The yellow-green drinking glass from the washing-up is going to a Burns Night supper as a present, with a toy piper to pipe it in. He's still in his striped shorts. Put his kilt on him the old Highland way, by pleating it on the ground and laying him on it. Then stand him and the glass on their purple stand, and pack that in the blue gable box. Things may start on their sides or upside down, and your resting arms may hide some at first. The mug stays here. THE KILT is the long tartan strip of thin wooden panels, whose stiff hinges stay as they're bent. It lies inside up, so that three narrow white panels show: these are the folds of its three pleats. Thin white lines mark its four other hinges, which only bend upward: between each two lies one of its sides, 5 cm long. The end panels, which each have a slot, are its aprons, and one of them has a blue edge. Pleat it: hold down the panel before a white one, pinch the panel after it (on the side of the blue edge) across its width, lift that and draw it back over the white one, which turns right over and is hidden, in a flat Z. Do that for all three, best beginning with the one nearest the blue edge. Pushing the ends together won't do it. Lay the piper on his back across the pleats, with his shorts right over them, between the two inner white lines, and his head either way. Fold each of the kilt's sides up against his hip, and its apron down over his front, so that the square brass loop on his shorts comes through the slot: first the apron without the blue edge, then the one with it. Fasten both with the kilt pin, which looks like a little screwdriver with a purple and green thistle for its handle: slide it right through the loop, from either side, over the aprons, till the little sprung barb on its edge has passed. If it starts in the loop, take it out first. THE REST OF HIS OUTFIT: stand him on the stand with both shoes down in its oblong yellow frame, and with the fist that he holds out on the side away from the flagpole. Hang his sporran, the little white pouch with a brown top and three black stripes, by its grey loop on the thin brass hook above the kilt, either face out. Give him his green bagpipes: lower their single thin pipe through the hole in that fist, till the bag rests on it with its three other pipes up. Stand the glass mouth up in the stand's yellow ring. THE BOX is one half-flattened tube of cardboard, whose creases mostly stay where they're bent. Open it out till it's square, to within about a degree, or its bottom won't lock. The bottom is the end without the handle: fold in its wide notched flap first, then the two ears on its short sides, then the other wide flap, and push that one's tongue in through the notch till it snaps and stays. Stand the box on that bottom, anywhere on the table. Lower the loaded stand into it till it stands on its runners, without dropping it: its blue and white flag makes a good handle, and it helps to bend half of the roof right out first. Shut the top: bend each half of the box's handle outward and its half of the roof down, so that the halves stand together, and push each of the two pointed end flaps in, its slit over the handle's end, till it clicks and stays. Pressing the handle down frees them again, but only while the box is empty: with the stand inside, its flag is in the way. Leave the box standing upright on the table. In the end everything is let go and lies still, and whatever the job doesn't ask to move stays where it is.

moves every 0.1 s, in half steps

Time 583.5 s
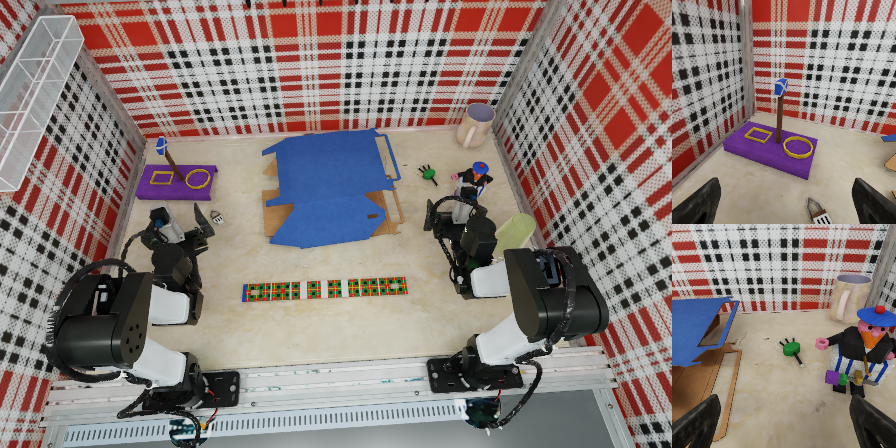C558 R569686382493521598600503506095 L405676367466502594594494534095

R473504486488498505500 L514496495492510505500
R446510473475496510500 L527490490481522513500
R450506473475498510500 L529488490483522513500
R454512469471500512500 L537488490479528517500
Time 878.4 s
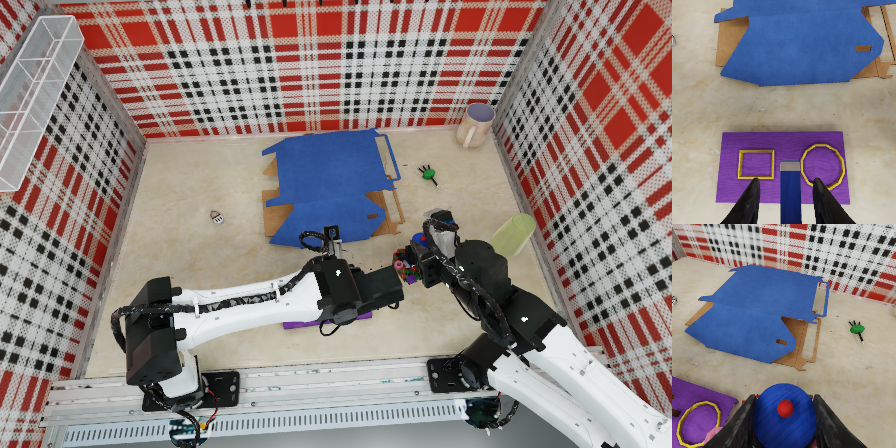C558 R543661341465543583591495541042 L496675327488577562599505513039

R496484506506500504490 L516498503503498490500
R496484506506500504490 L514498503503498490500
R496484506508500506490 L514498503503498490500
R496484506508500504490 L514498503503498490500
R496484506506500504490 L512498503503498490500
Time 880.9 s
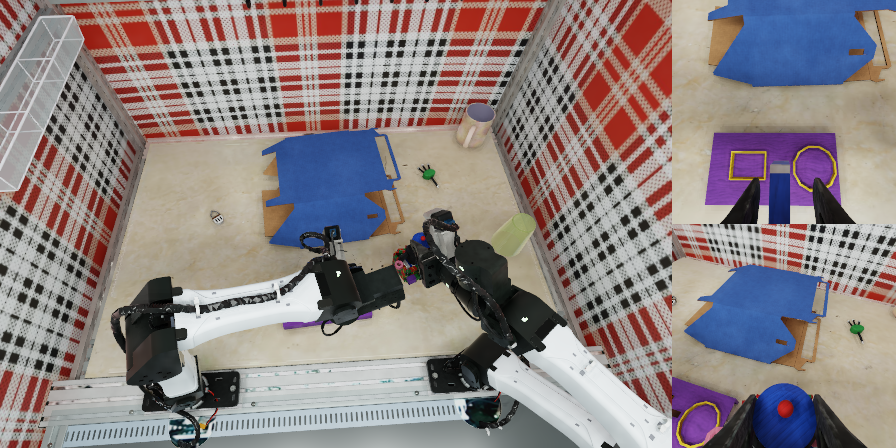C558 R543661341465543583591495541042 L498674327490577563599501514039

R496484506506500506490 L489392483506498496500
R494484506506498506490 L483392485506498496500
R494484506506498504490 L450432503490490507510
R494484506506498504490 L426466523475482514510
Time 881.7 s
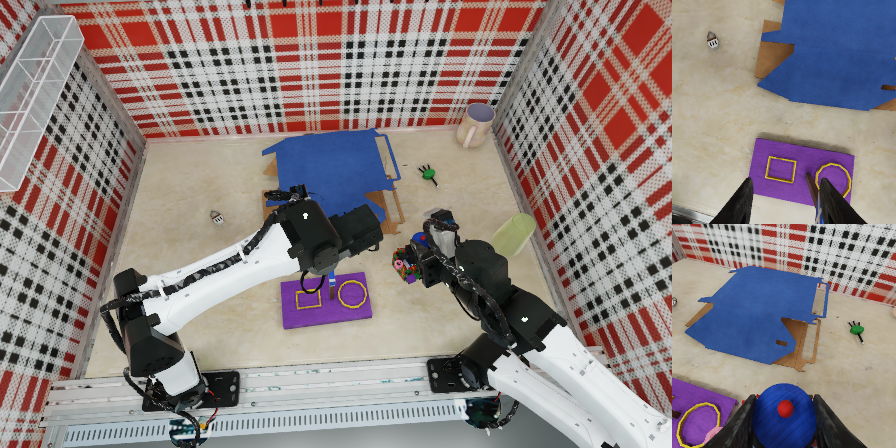C558 R543660341465543583591495541042 L483659336479584550595506530049

R494486506506498504490 L446542527462496502500
R494488504506498504490 L448544531464496496500
R496490502 L446548533468496494500
R496492502 L450542535473496490500
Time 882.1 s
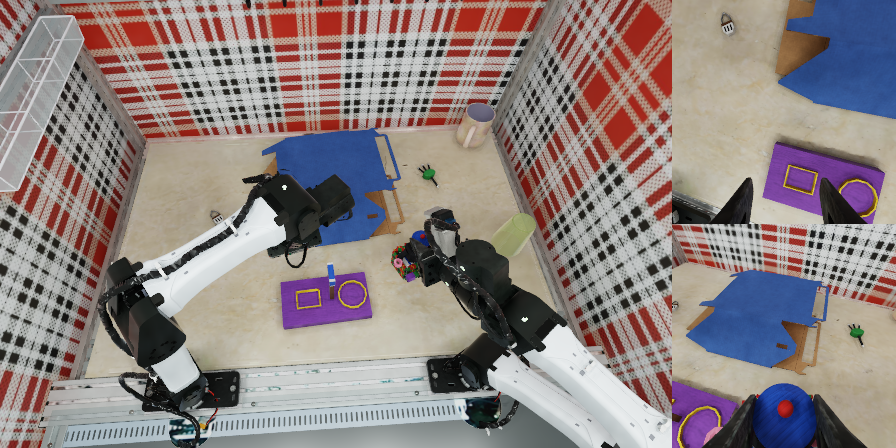C558 R542660341464541584591495541042 L472666343475590535592512536049

R496494502 L452538537475498486500
R496494502 L472524526483500487500
R496494502 L472528526483502487500
R496494502 L470534530481500489500
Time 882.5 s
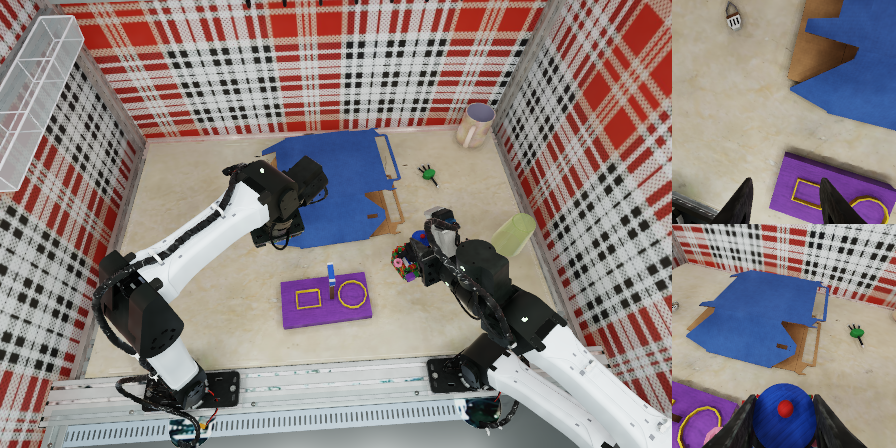C558 R542659341464541584591495541042 L464670348477594527591511540049

R496494502 L458544537477498489500
R496496502 L464540534479498491500
L468540538481498489500
L467536544481500487500
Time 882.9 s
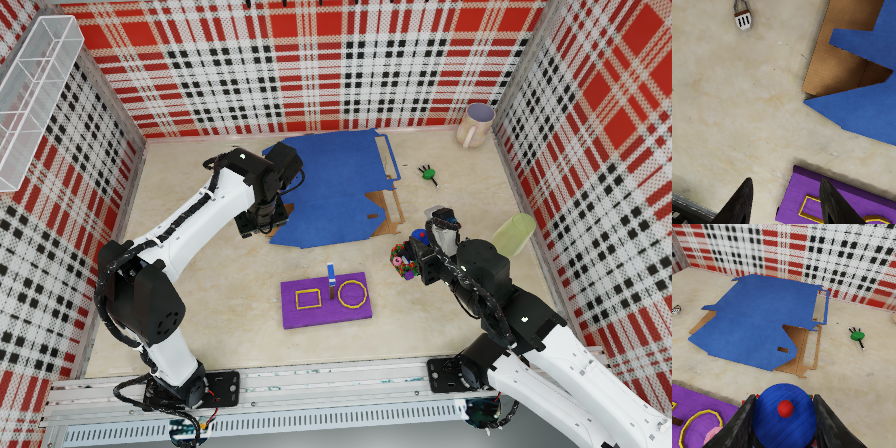C558 R542658341464539584591496541042 L455675355479596518589511544049

L460532556483496485500
L471520548489498485500
L471520542487498485500
L464524534481498485500
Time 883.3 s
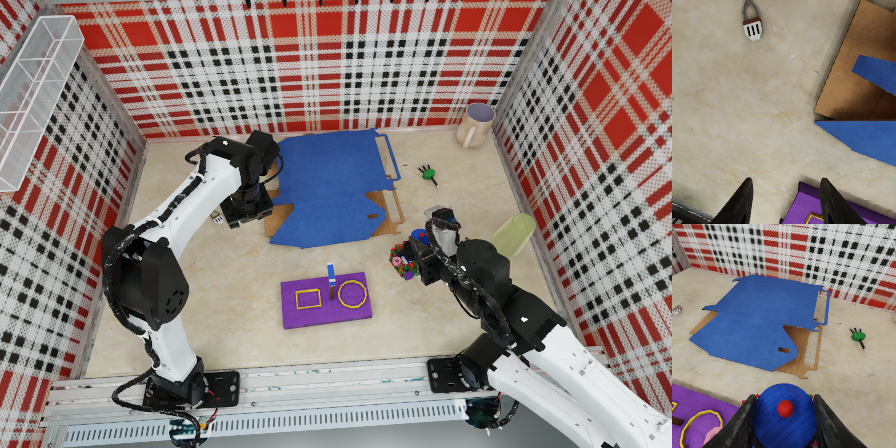C558 R542659341463539584591496542042 L447679362482598511587511548049

L451532539475496486500
L461528522477496491500
L465532520477498489500
L467530522479498485500
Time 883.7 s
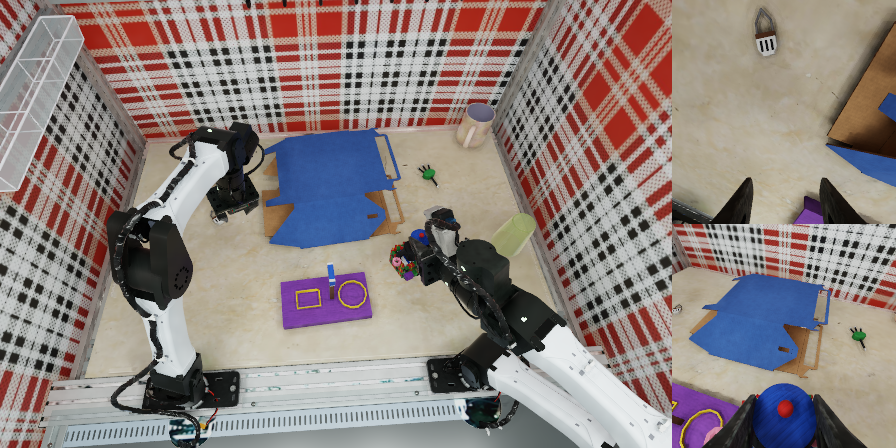C558 R542659341463540584591496542042 L438684368485599501585512551049

L460536536479494483500
L445546539479488479500
L448550537480488475500
L454550533482488471500
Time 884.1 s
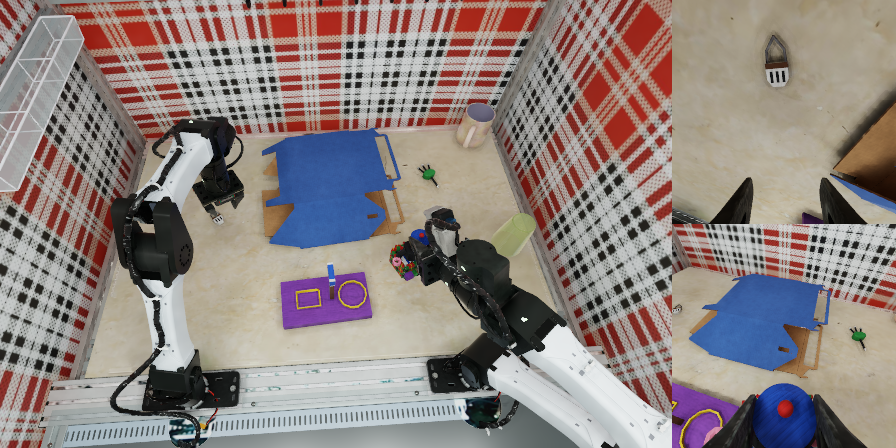C558 R542659341463540584591496542042 L428691376492599493581510558049

L472536524488492473500
L481534519488494473500
L487528513490494475500
L489528517490494475500
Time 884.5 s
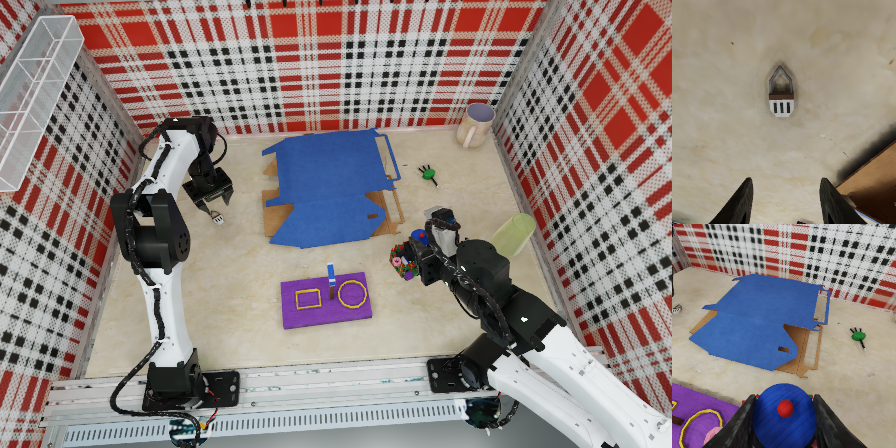C558 R542659341463540584591496542042 L421696381501600490578505562049

L487528511489494479500
L492524505489496481500
L496520502491496481500
L500516500491498483500
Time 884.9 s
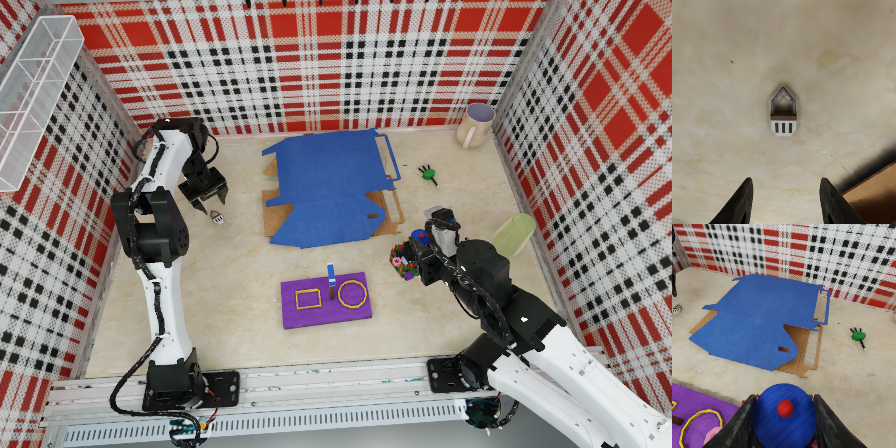C558 R542659341463539584591496542042 L418700383506599489577502564049

L500514500491498483500
L500514500491498485500
L504510494491498487500
L507508490493500490500
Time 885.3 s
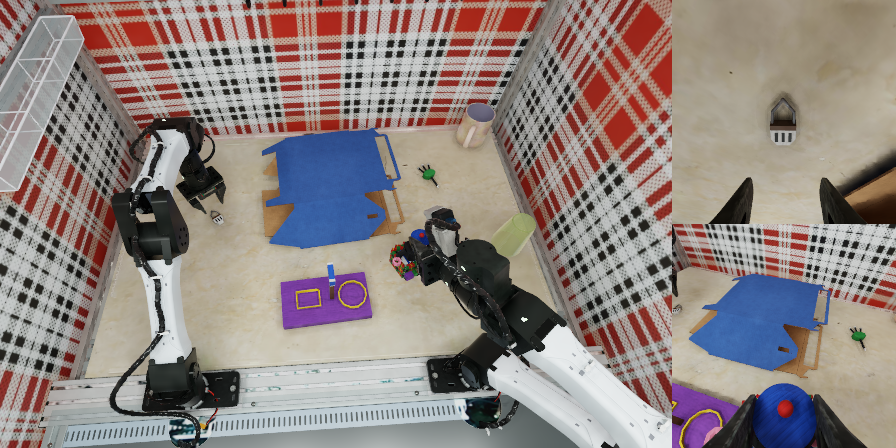C558 R542659341463539584591496542042 L417701385509599488576501565049

L509510491495500492500
L506516494496502494500
L506516494496502494500
L506510496496502494500
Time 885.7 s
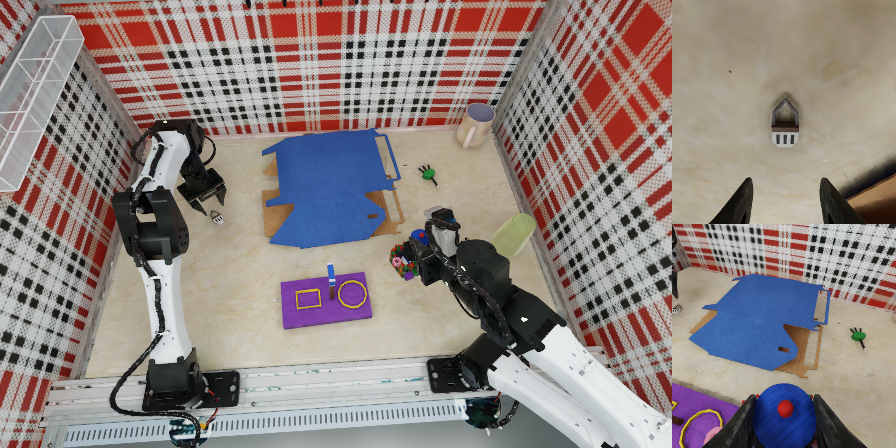C558 R542659341463539584591496542042 L417702384509599487576502565049

L506506498498502494500
L506506496498500494500
L506506496496500494500
L506504496496500494500
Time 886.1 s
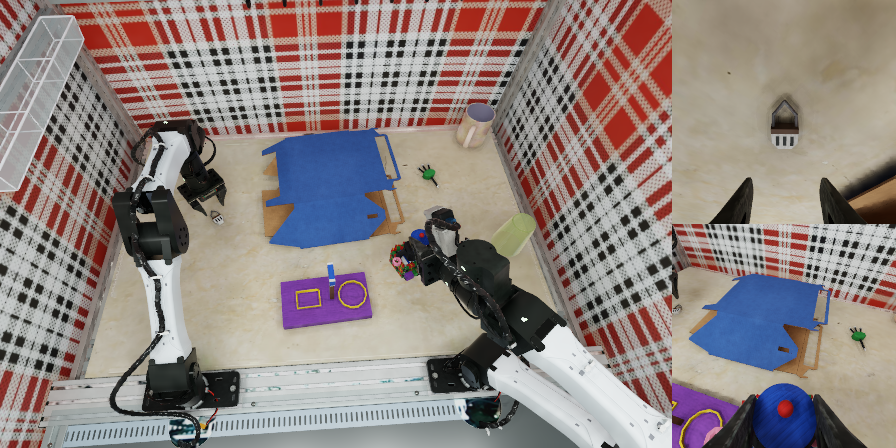C558 R542659341463539584591496542042 L417703384509599487576502565049

L506502496496500494500
L506502496496500494500
L506502496496500494500
L506502496496500494500
L506502496496500494500
L506502496496500494500
L506504494
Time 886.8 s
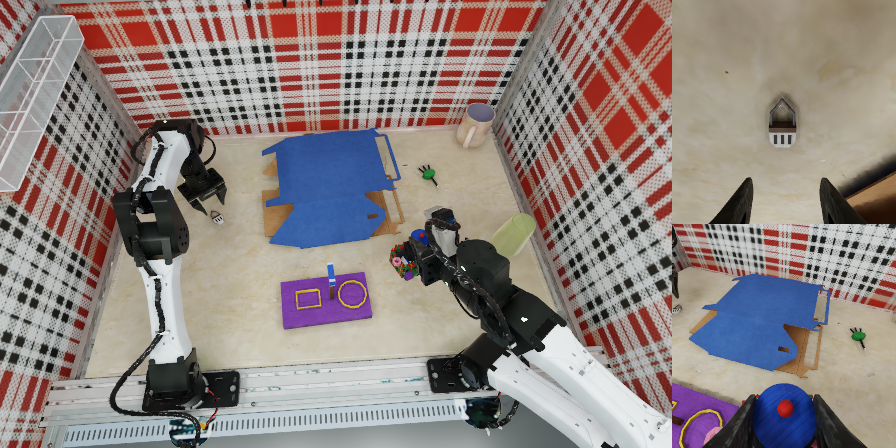C558 R542659341463539584591496542042 L417702385510599487576501565049

L504506494
L502504496
L502504496
L498520498500500496500
L496534498502500494500
L496548498
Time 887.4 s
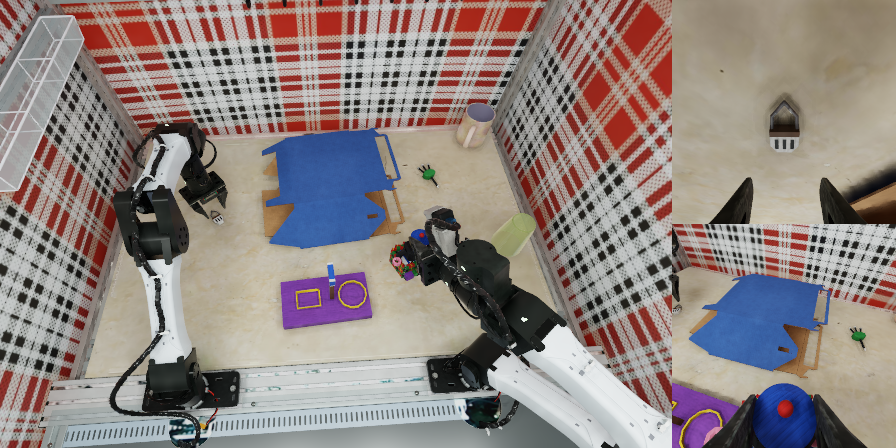C558 R542659341463539584591496542042 L417706383511598484576501565049

L496546502504498496500
L499536510508496499500
L501532510508494499500
L501520510508494499500
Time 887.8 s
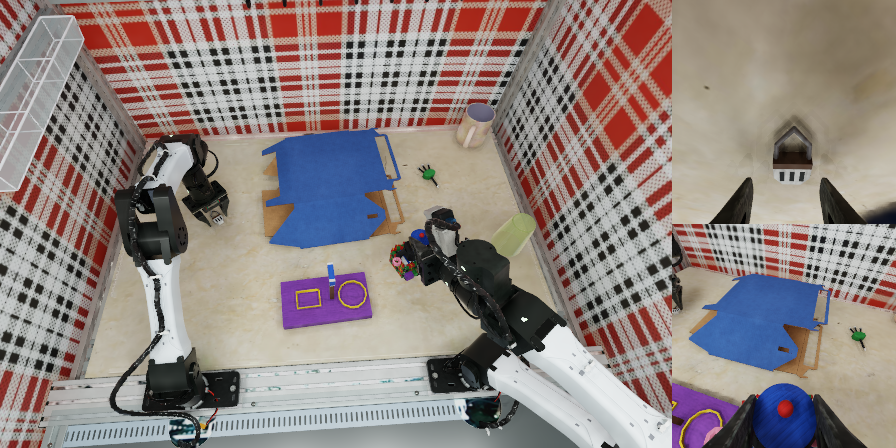C558 R542659341463539584591496542042 L417713382512598484576501565049

L501516508506494498500
L502514506504494498500
L504516502
L504518500
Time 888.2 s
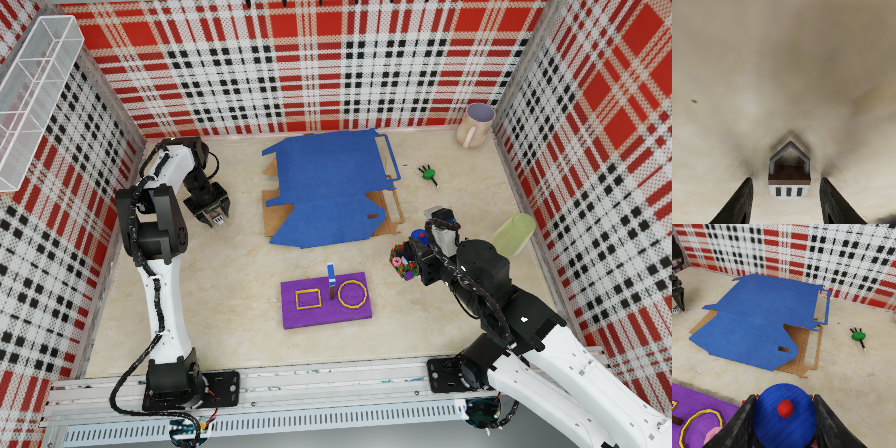C558 R542659341463539584591496542042 L417716383512598486575500566049

L504518498
L502516498
L502516498
L504510498500500500500
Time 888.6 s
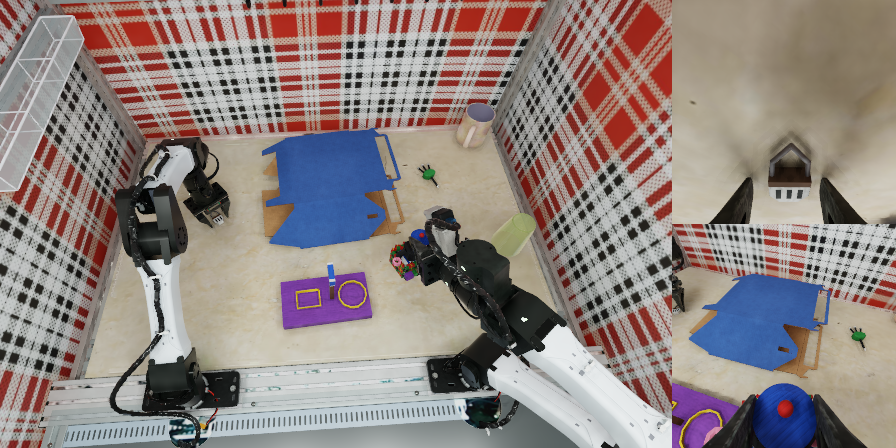C558 R542659341463539584591496542042 L417716383512598486575500566049

L504504498500502502500
L504504498
L504504498
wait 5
L502504498
hold
L502504498
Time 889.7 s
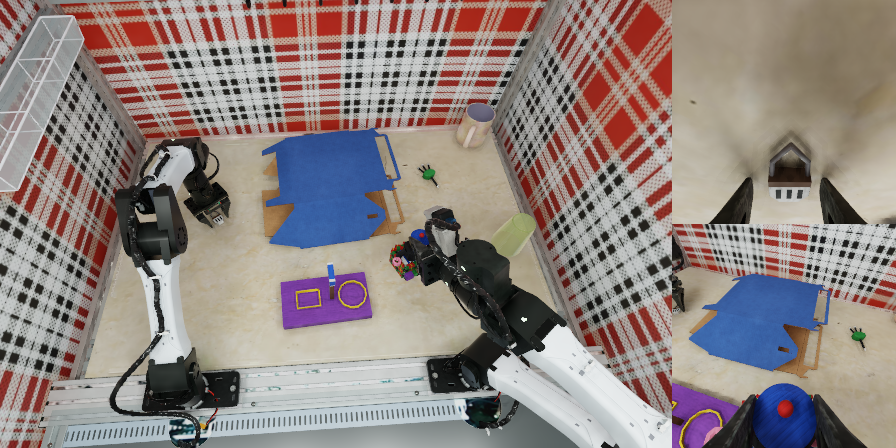C558 R542659341463539584591496542042 L417716383512598486575500566049

hold
hold
hold
L500502498500500500462
L500502498500500500462
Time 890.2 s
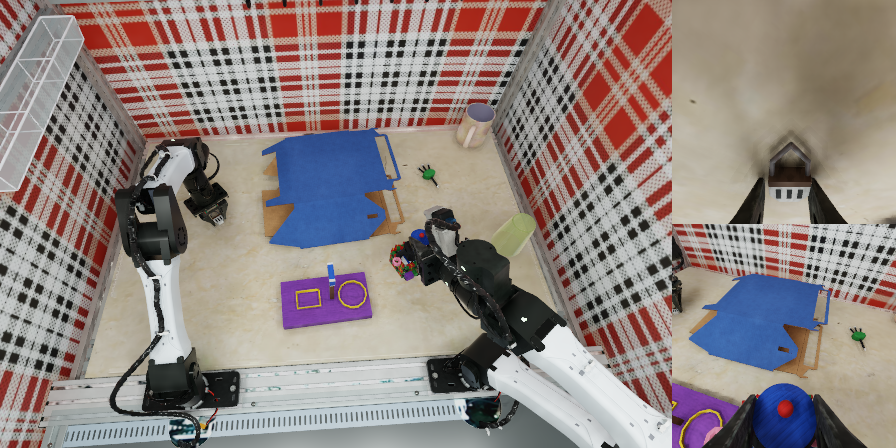C558 R542659341463539584591496542042 L417716383512598486575500566028

L500502500500500500480
L500496500500500500488
L500496500500500500488
L500496500500500500488
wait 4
R488488475496504498490 L500478498
R473476452492510498490 L500458496
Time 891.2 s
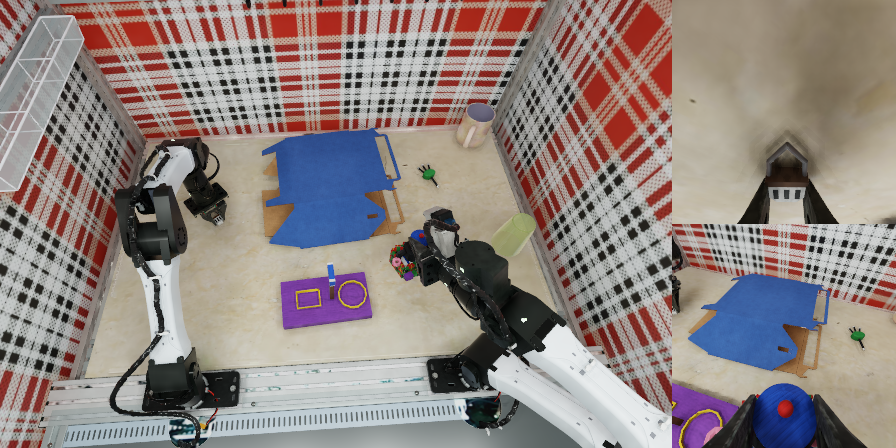C558 R540659339462540584590495543042 L417716383512598486575500566024

R464466434488514495490 L500440496
R493466459490522497490 L500440498
R510470469492534496490 L506444496506502496490
R514476467492538494490 L515450487509506491490
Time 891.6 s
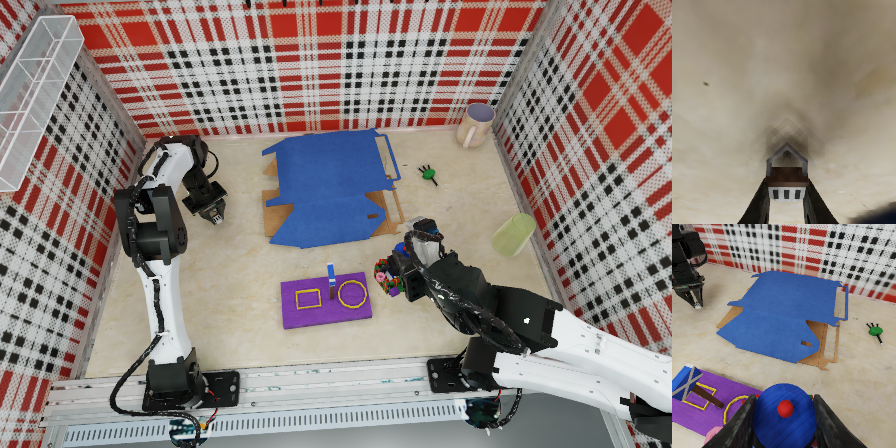C558 R531653330462544581590498544042 L417713381512598484576501565024

R493470447493532492490 L521450479511508487490
R506476466496530494490 L519452491513506489490
R511484477502534492490 L523458489519510483490
R507490476505534488490 L527466480521512477490
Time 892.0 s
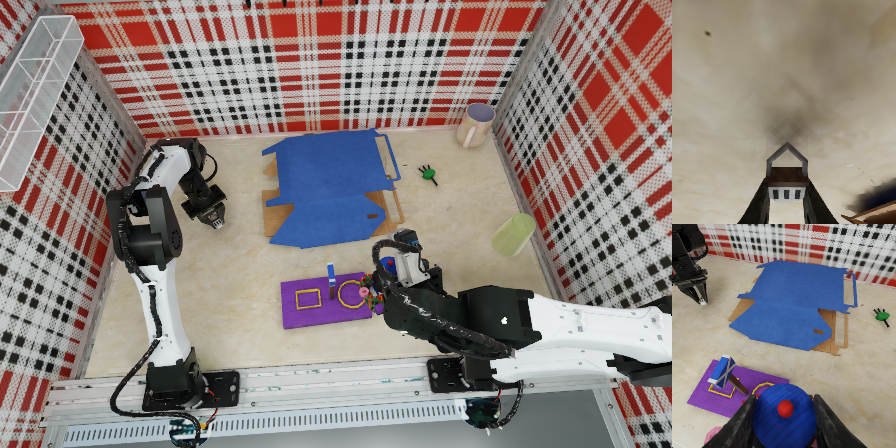C558 R523651321467550580592500538042 L420710375517597484577497563024

R490480467509528489490 L534468466522514471490
R472486468513526489490 L536464474526516470490
R473494476517526487490 L539464480530516468490
R473492480521526487490 L539468478530518468490
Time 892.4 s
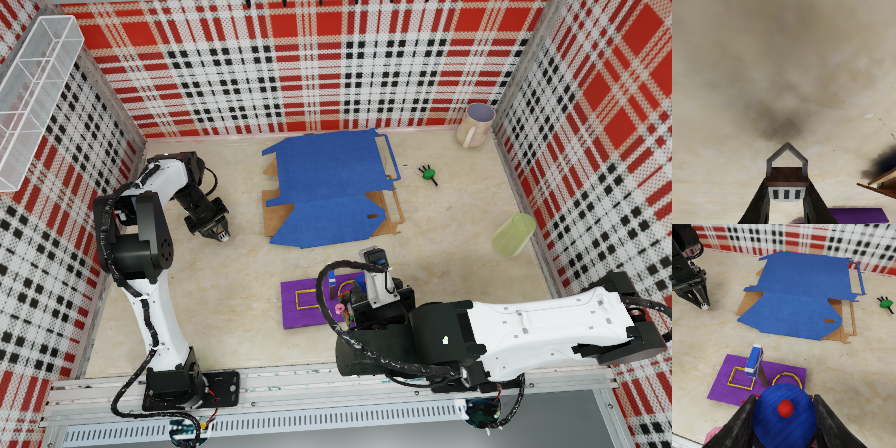C558 R512653313474553581595499532042 L426709365528595486581485557024

R494482496521520489490 L526470494526512476490
R490482497523518487490 L524470496526512476490
R484482495525516486490 L527472492526512474490
R463484488529514482490 L534472474524514469490
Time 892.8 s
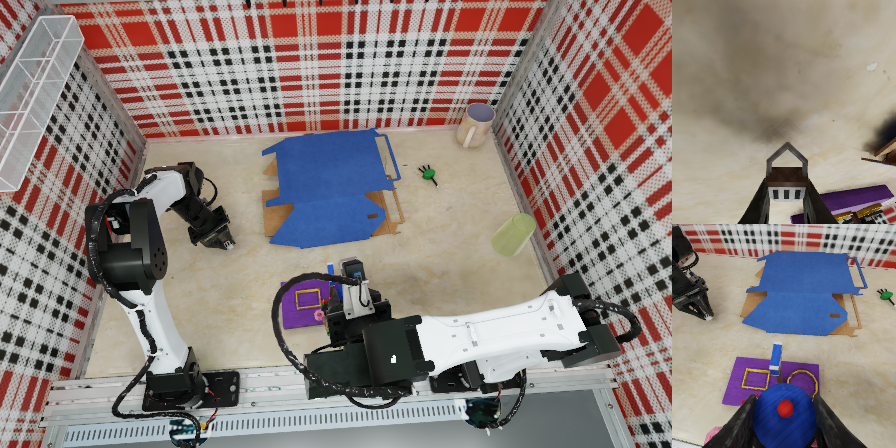C558 R503654309479552583597500524042 L431709359537592488582473551024

R478488493527510480490 L525470488522510473490
R482486495527510480490 L527468492524512473490
R478478497529510480490 L531470486526512472490
R460478492529510478490 L538472470524514467490
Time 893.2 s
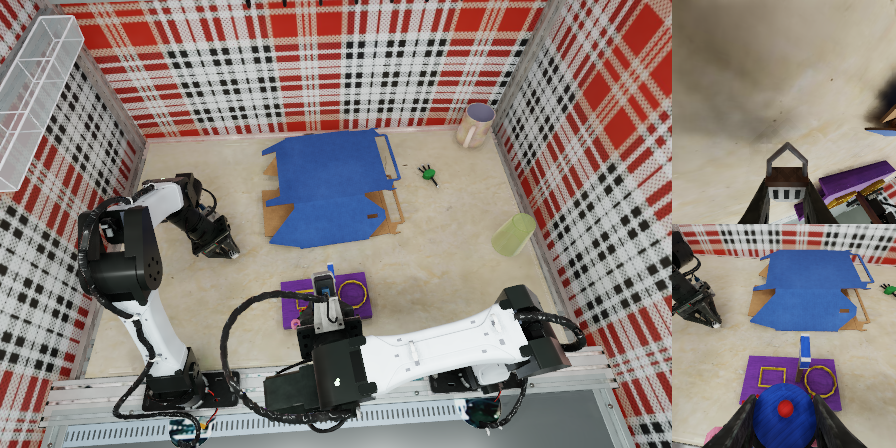C558 R492657305484550585598500518042 L435709352546588490581462545024

R480480497530506476490 L529470486522510473490
R483484513530506474490 L531470488526512472490
R480484529532508474490 L535472478528514468490
R474480532532508476490 L536472470524514467490
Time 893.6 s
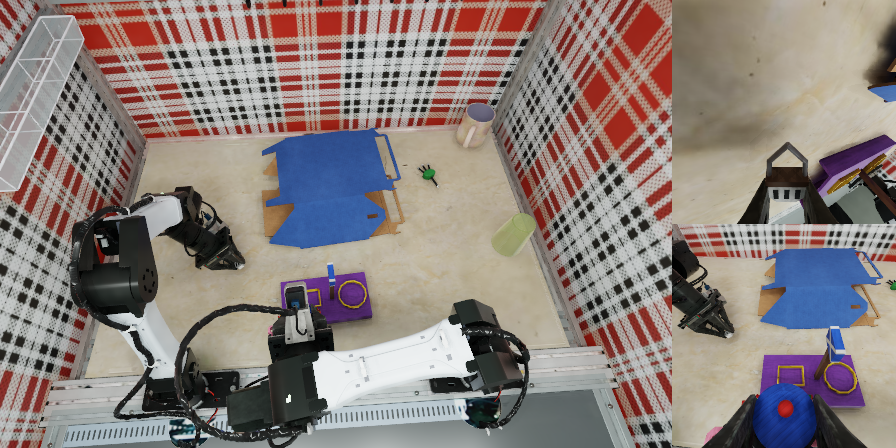C558 R482660303488549586599501514042 L440708345555583490579451537025

R477496551538504472490 L542470471526516464490
R488504565544500469490 L548470475528518462490
R490502569546496467490 L548472469526518464490
R489498579548494469490 L548470469526518464490
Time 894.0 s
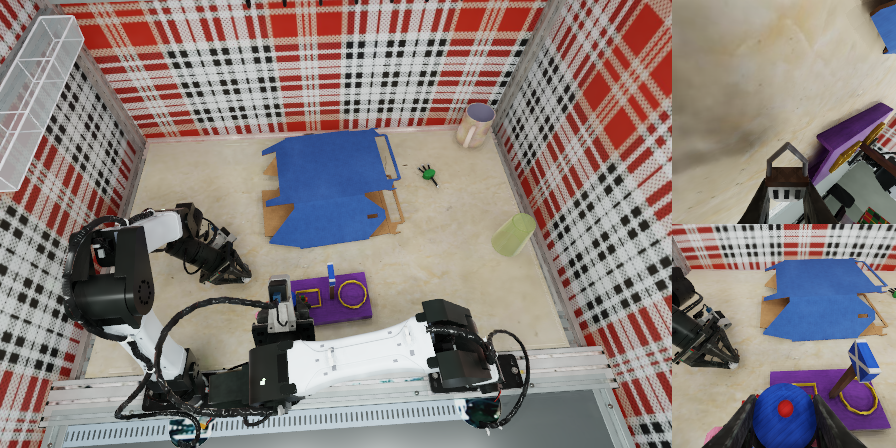C558 R476665311491541591599499510042 L445708336565575490574439529025

R489498585548494471490 L548468471528516462490
R490492590546494475490 L548468469528516462490
R506480572541496481490 L555468459529518458490
R519462553537498486490 L559468454531520454490
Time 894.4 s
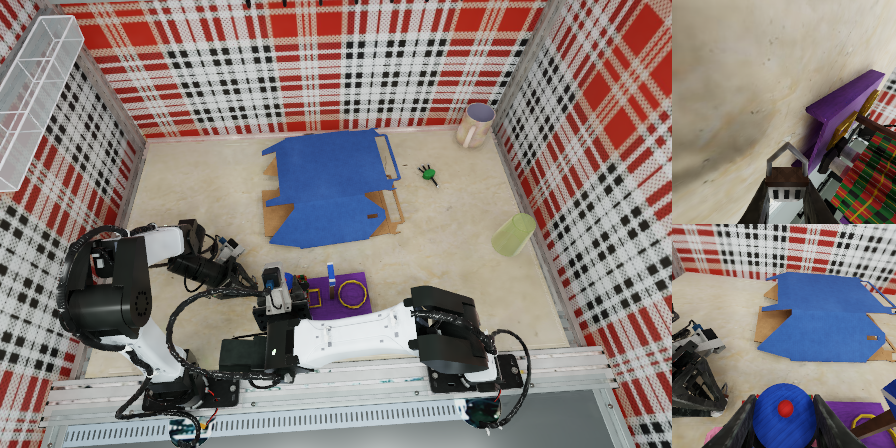C558 R473673324491532594599490513042 L451707327575565488566427519025

R520446529533500490490 L548470469526516462490
R531450516527502490490 L546470475526514462490
R539460510523504487490 L541468481528512464490
R550470507521506485490 L542470475526512464490
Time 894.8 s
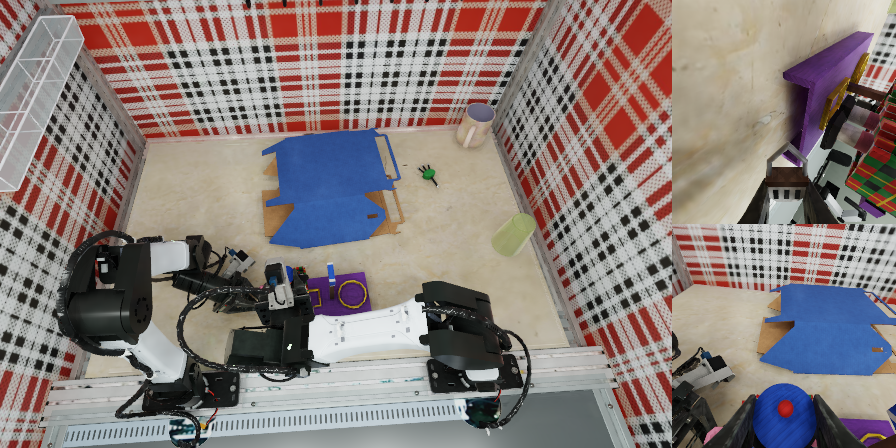C558 R473672326487527595598492515042 L457707318582555485557418509025

R548470507519506485490 L535470484522510467490
R548476505515506485490 L524472503520504475490
R548480505511504487490 L515474515517500481490
R548486505509504485490 L511476515513498485490
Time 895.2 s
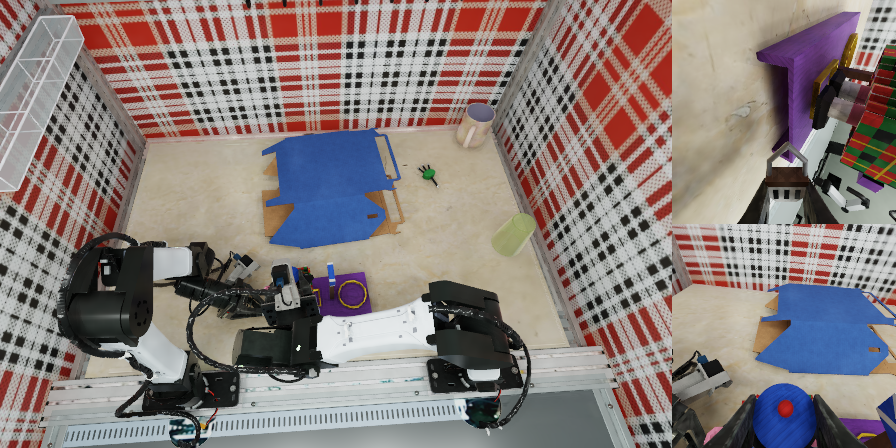C558 R476673326487527595598492516042 L460706316585551484552414504024

R546490505507502484490 L511478515511498485490
R538488504507502484490 L509478515511498487490
R534488504507504486490 L507480514507498488490
R528484504507504486490 L503482512504498492490
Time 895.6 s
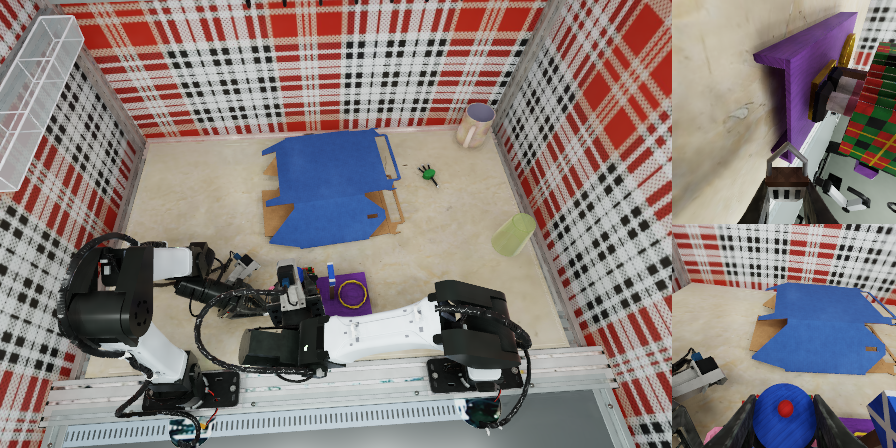C558 R478673326486527595598491517042 L460706316585550484551414503025

R528478502511506487490 L503482512504498492490
R528472502513506485490 L503482512504498492490
R528472502515506485490 L503482512504498492490
R528472502515506485490 L503482512504498492490
R528472502513506485490 L505484512504498492490
R530472502513506485490 L505484512504498492490
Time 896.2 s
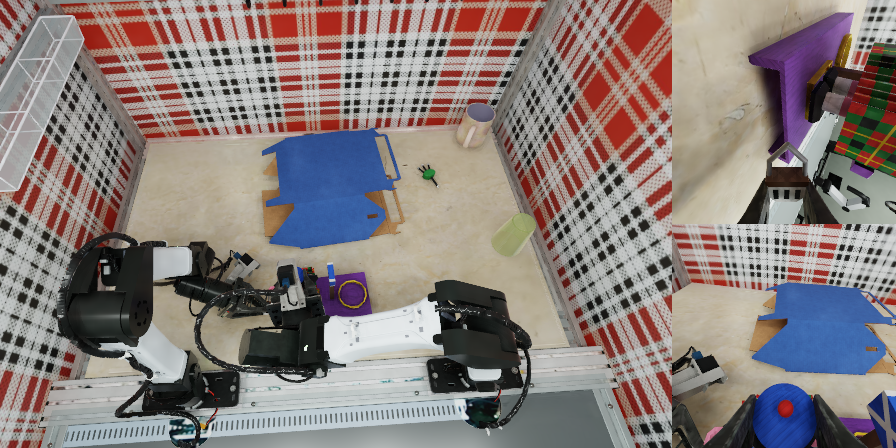C558 R478673326486527595598492517042 L460705316586549485550414502025

R530472502515506485490 L503488508502498494490
R530472502515506485490 L502490506
R530472502513506485490 L502492506
R530472504513506485490 L502492506
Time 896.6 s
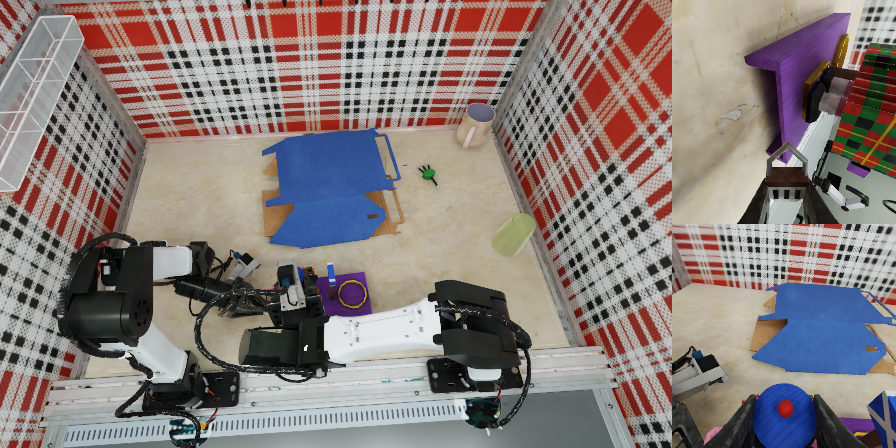C558 R478673326486527595598492517042 L460704316586549485549413502025

R530472502513506485490 L501492508
R530472502515506485490 L501492508
R530472502513506485490 L501492508
R530472502513506485490 L501492508
R530472502513506485490 L501492508
R530472502513506485490 L502494506
R530472502513506485490 L502496504
R530472502515506485490
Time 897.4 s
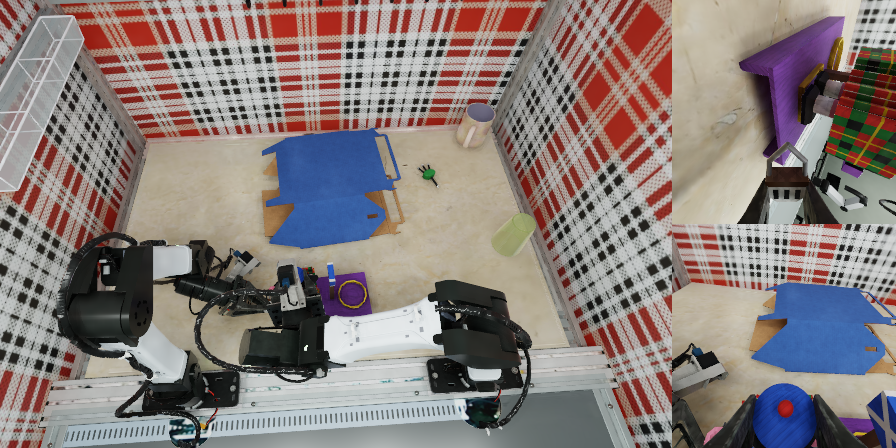C558 R478673326487527595598491516042 L461704317587548485548412502025

R528472504513506485490
R526476506513506487490
R524484503511506487490
R522486503511506487490
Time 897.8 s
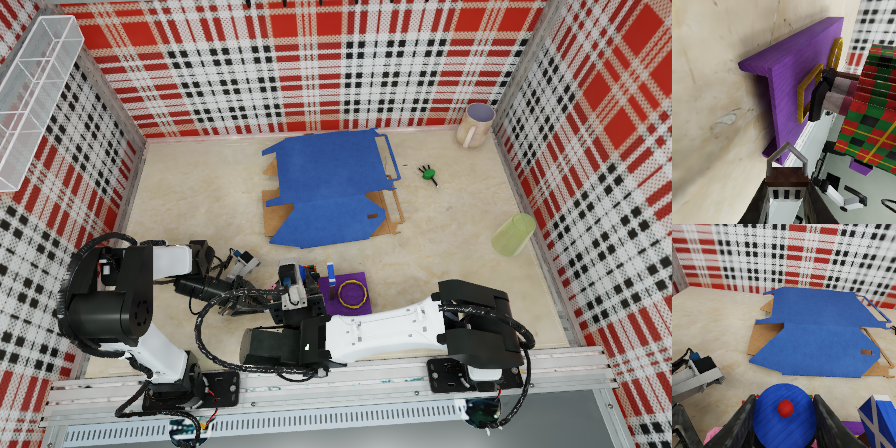C558 R479671326487525596598491515042 L461703317587547485548412502025

R522486503509506487490
R520486503509504487490
R518486503509504487490
R518486501509504489490
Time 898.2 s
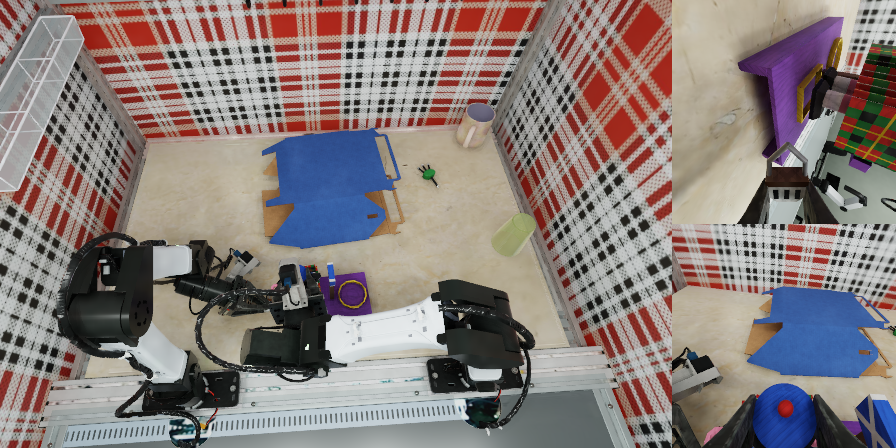C558 R480671326488525596598490515042 L461703317587547486548412502025

R518486501509504489490
R518486503509504489490
R518486503509504489490
R518486503509504489490
R518486503509504489490
R518486503509504489490
R516486501509504489490
R512488501507502490490
